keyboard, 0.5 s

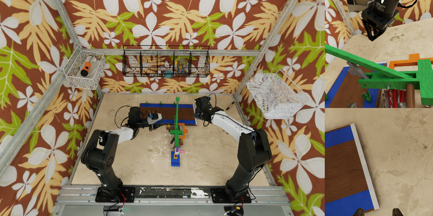R 267 746 553, 17 78 60, 95 4 -32, 28. L 12 705 476, 95 17 25, 19 32 -93, 42. Camera 874, 1 78 63, 100 -1 0

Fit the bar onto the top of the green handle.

R> d55 f18 w27 i3 e6 l2 L> d5 r8 w13 k9 q2 l5
